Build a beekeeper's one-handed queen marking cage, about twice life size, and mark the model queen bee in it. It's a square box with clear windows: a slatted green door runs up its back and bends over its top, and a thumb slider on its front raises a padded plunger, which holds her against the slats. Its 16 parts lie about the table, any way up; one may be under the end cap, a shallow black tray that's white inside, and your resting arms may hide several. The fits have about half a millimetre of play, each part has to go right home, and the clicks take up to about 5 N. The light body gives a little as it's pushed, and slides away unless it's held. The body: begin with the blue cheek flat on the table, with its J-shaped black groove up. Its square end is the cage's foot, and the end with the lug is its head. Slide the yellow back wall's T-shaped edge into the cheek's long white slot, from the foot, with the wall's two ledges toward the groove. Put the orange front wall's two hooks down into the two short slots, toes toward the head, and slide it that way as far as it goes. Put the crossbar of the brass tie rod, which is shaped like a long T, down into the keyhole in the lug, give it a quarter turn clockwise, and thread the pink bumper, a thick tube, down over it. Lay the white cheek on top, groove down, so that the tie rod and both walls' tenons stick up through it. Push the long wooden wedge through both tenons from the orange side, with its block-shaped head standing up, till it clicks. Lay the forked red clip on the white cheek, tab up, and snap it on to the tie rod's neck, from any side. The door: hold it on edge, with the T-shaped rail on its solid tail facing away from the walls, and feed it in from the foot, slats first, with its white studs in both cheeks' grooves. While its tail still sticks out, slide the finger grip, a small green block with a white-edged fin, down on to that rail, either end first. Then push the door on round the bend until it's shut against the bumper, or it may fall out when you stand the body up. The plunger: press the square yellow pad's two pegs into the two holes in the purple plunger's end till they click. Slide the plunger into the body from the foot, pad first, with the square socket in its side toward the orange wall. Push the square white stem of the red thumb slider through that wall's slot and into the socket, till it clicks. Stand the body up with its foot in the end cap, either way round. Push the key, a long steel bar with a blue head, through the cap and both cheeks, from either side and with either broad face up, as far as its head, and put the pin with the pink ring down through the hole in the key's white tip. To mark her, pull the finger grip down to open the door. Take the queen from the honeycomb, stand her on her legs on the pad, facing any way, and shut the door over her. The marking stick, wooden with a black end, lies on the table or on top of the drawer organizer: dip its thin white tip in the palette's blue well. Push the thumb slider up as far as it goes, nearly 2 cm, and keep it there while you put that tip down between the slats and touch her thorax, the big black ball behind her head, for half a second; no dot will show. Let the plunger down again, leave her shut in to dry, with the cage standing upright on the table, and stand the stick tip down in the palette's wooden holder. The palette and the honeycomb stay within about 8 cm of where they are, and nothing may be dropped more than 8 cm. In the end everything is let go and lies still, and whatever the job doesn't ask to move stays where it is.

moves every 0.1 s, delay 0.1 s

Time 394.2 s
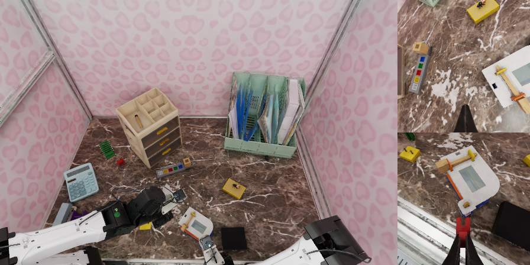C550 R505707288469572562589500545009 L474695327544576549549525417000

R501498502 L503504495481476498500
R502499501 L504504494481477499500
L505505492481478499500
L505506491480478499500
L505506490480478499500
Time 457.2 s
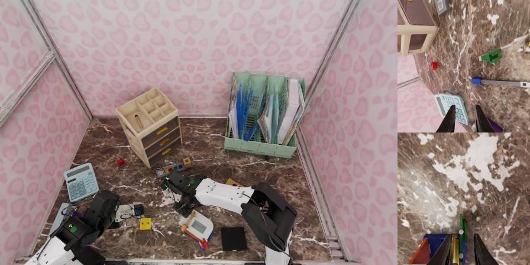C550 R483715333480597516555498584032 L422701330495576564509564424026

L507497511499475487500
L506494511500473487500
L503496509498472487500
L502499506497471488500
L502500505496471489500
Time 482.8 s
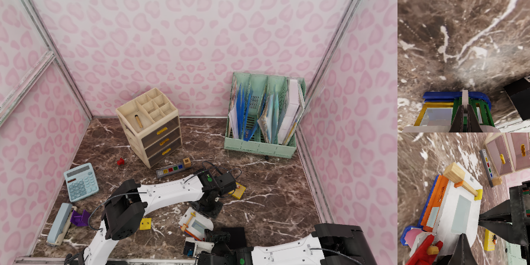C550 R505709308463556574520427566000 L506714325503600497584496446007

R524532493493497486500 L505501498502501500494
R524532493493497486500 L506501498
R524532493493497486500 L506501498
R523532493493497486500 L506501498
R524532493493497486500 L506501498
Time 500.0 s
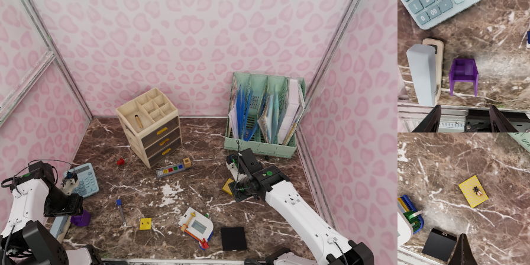C550 R534688339488594533590497542000 L383701321500600500600500504061

R499495503 L498509505
R499495503 L498508504
R499495503 L499507504
R499495504 L499507503
R499497503 L499506502
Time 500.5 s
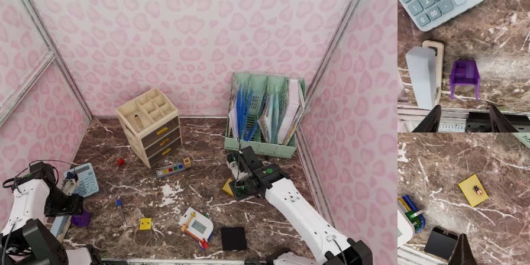C550 R534687339487594531591499541000 L383702322500600500600500504061

R499499501 L500504502
L500502501
hold
hold
hold
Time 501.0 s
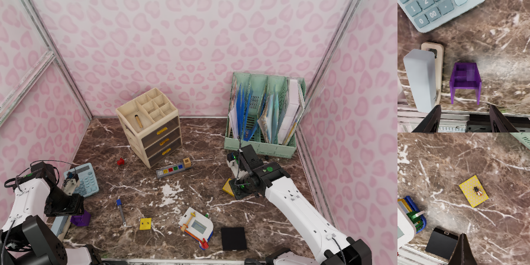C550 R534687339486594531591500541000 L382704322500600500600500504061

L501508500
L501514501
L501518501
L500515503
L499511505
L498508505
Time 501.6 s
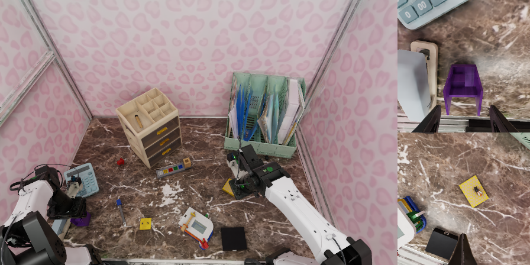C550 R534687339486594531591500541000 L383709321501600498600499504061

L498508504
L499508503
L500508503
L500507503
L499505503
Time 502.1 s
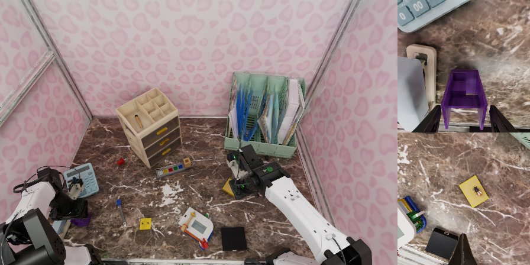C550 R534687339486594531591500541000 L383713322501600498600500504061

L499502502
L500500502
hold
hold
L501500501500500500468
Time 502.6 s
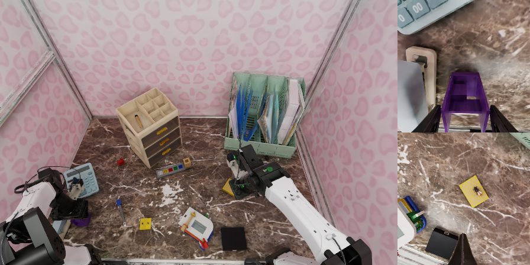C550 R534687339486594531591500541000 L382714322500600499600500504061

L500500501500500500468
L500500501500501500483
L501500501500500500488
L501500500500500500487
L500500500500500500487
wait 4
R488504502500494501500 L501485500
R475508504500488502500 L500470501
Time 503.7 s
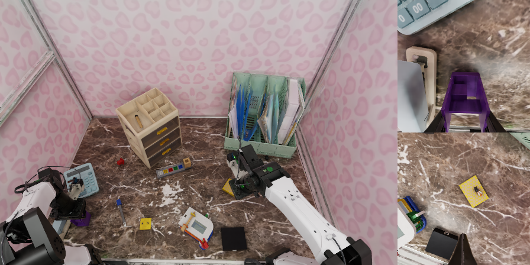C550 R534687339486594531591500541000 L382714322500600499600500504043

R471510505500486503500 L500462501
R463510506500481504500 L509466501501507500490
R459510507501479505500 L521477496500514500490
R466507506501482505500 L522487493498513499490
R464508506501481506500 L524491493499515499490
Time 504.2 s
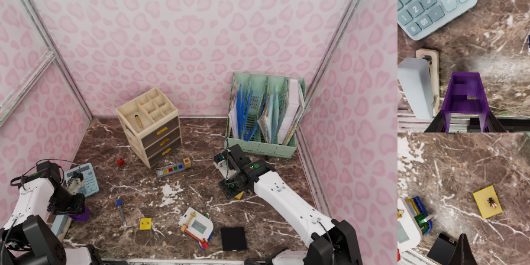C550 R523692341480594526583503556000 L385705324499600500600501496043

R461508506501479506500 L526494492499518499490
R466506505501482505500 L522496493499515499490
R463508505501480505500 L523495493499517499490
R461508505501479506500 L525496494499518499490
R467506504501482505500 L521496494499515499490
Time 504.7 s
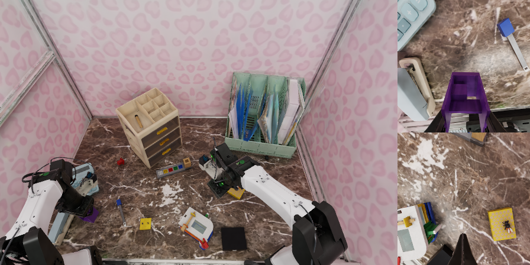C550 R511696344471594520570507571000 L394703323500600500597500475043

R464509503501480506500 L523496494500516500490
R462509502500478506500 L525496494500518500490
R466507502500481505500 L521496494499515500490
R463509502500480505500 L521496494499516500490
R462510500500478506500 L522496494499517500490
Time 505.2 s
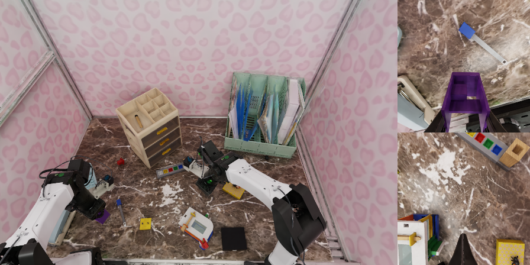C550 R499700347463592512553510584000 L404703322500600500588500453043

R468508500500481505500 L520496494500515500490
R465510499500480505500 L521496493500516500490
R463511499499478506500 L522496493499517500490
R468508499499481505500 L518497494499514500490
R466511497498480505500 L520496495499515500490
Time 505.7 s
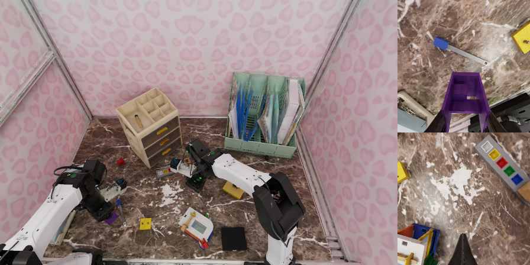C550 R486704350457590504534512593000 L413703322500600500575500434043

R465512496498478505500 L522496495500517500490
R470509495498481504500 L519496496500515500490
R469513493497479504500 L520496497500515500490
R468514491496478503500 L522495498500517500490
R474512492496481503500 L519495498500514500490
